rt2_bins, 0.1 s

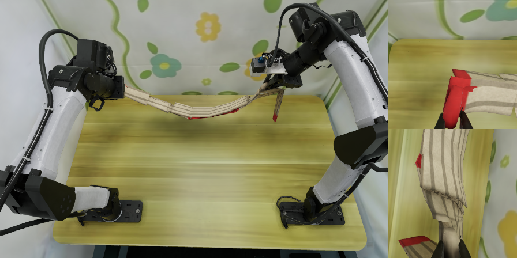R 316 -169 283, 13 43 -89, 97 11 20, 12. L 320 302 254, 57 1 -82, 1 -100 0, 12. Camera -165 33 837, 51 3 -86, 2 -100 -2

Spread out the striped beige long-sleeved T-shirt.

0 128 128 128 128 128 128 255 128 128 128 128 129 128 255
